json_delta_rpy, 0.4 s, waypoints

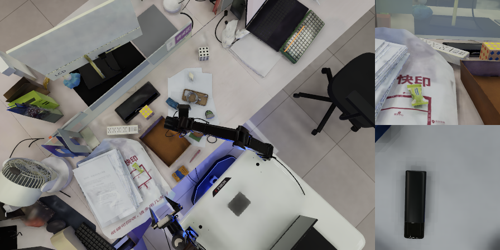R 442 -113 74, 20 -20 -96, -75 -66 -2, 41. L 241 264 171, 98 -18 -5, -18 -98 6, 88. Camera 307 0 1279, 9 -10 -99, -73 -69 0

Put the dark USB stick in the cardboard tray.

{"right": {"position": {"x": 12.8, "y": 6.2, "z": -4.4}, "rotation": {"roll": -1.2, "pitch": -0.8, "yaw": -2.8}}, "left": {"position": {"x": 0.0, "y": 0.1, "z": 0.1}}}
